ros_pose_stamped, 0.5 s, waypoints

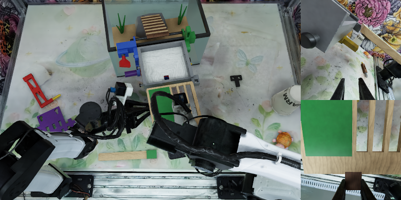R 123 -70 205, 28 7 -96, 19 -98 -1, 24. L 232 21 131, 33 -94 -10, -76 -32 56, 23. Camera -1 3 844, 34 2 -94, 1 -100 -2
right_pose: {position: {x: 0.1232, y: -0.0704, z: 0.2049}, orientation: {x: -0.985, y: -0.092, z: -0.146, w: 0.020}}
right_gripper: {position: 0.0237}
left_pose: {position: {x: 0.2315, y: 0.0209, z: 0.1305}, orientation: {x: 0.703, y: -0.231, z: 0.409, w: 0.534}}
left_gripper: {position: 0.0234}

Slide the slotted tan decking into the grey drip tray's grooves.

right_pose: {position: {x: 0.1300, y: -0.0697, z: 0.2011}, orientation: {x: -0.985, y: -0.090, z: -0.145, w: 0.015}}
right_gripper: {position: 0.0000}
left_pose: {position: {x: 0.2315, y: 0.0210, z: 0.1303}, orientation: {x: 0.703, y: -0.232, z: 0.408, w: 0.534}}
left_gripper: {position: 0.0236}
